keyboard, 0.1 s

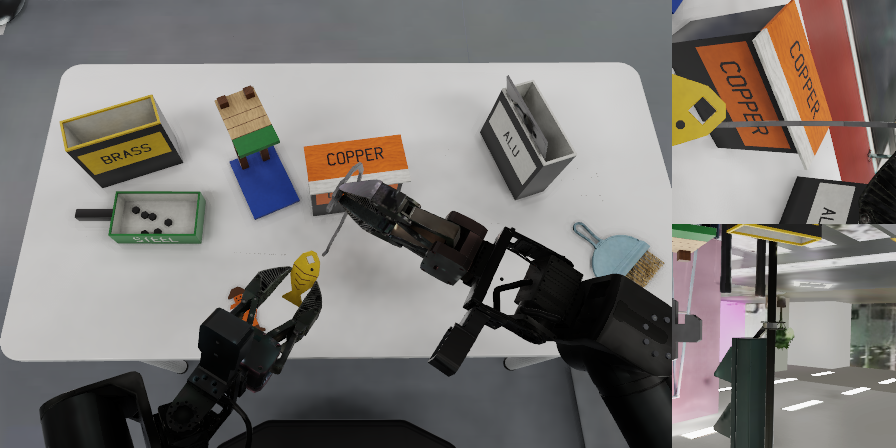R 17 546 254, -87 0 50, 0 -100 -1, 35. L -45 685 185, 45 43 78, 87 0 -49, 39. Camera 848, 1 93 37, 100 -1 0

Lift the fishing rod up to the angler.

R> x12 L> d3 f4 w2 x13
